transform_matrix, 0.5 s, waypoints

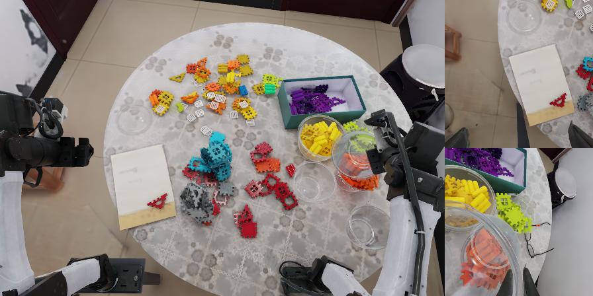R 312 -443 289, 68 -30 -67, 12 -86 50, 8. L 272 346 314, 45 -2 -89, -1 -100 2, 92. Camera -17 -10 927, 44 -2 -90, 1 -100 2
right matrix: 0.725 0.118 0.678 0.312 0.420 -0.856 -0.301 -0.443 0.545 0.503 -0.670 0.289; gripper: 0.008
left matrix: 0.892 -0.007 0.452 0.272 0.002 -1.000 -0.020 0.346 0.452 0.019 -0.892 0.314; gripper: 0.092

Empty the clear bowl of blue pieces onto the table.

right matrix: 0.798 0.011 0.603 0.281 0.185 -0.956 -0.227 -0.514 0.574 0.292 -0.765 0.289; gripper: 0.000
left matrix: 0.891 -0.008 0.454 0.272 0.001 -1.000 -0.020 0.346 0.454 0.019 -0.891 0.314
